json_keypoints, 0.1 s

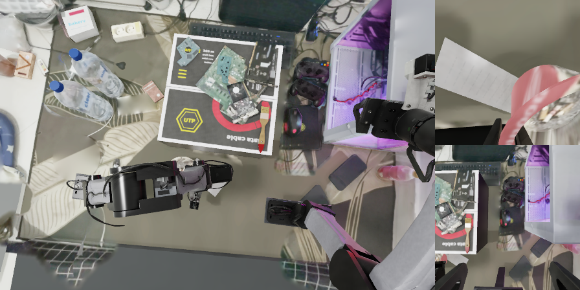R 271 -354 529, 47 1 -88, 1 -100 -1, 92. L 78 36 84, -2 9 -100, 0 100 9, 15. Camera 105 -25 1028, 10 0 -99, 13 -99 1
{"right": {"points": [213.9, -354.9, 634.9, 270.2, -297.6, 529.6, 271.3, -409.6, 528.9]}, "left": {"points": [80.9, 24.5, 203.1, 78.0, 52.9, 85.3, 78.1, 18.3, 82.1]}}

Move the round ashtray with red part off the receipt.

{"right": {"points": [213.8, -354.9, 634.9, 270.2, -297.6, 529.7, 271.2, -409.6, 528.9]}, "left": {"points": [81.0, 47.5, 205.1, 80.8, 65.0, 86.0, 80.7, 45.0, 84.7]}}
